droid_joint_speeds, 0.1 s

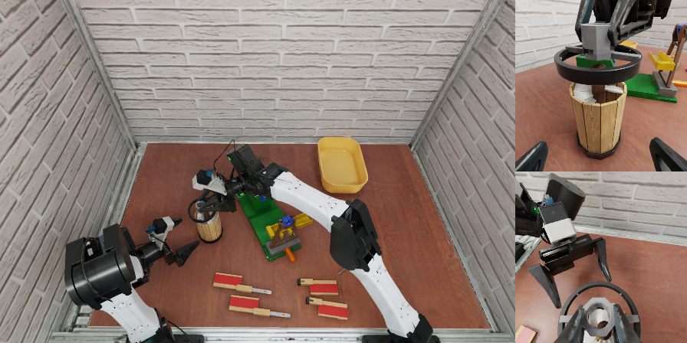R joints 47 141 130 -32 -47 -35, 338 225 178, -19 86 -47, 98 21 -1, 28. L joints 29 99 17 47 76 34, 295 280 92, 63 -76 -14, -77 -64 0, 93. Camera -131 70 901, 63 0 -77, 0 -100 0

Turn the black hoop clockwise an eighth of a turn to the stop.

[-0.07, -0.01, -0.09, 0.04, -0.07, -0.05, 1.00, 0.00, 0.00, 0.00, 0.00, 0.00, 0.00, 0.00]
